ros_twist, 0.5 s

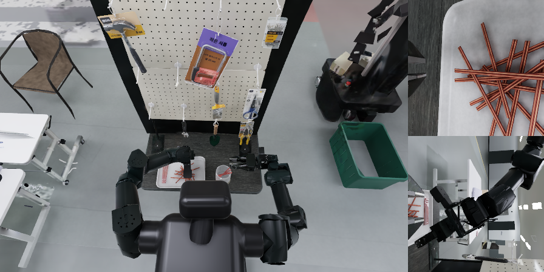R 455 -142 235, 3 100 -9, 100 -3 0, 25. L 583 116 83, 51 4 -86, -8 100 0, 15. Camera -160 -28 1394, 56 3 -83, 3 -100 -2

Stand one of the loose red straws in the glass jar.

right_twist: {linear: {x: 0.000, y: 0.000, z: 0.000}, angular: {x: 0.00, y: 0.00, z: 0.00}}
right_gripper: {position: 0.024}
left_twist: {linear: {x: 0.001, y: -0.002, z: -0.008}, angular: {x: -0.01, y: -0.02, z: -0.06}}
left_gripper: {position: 0.014}
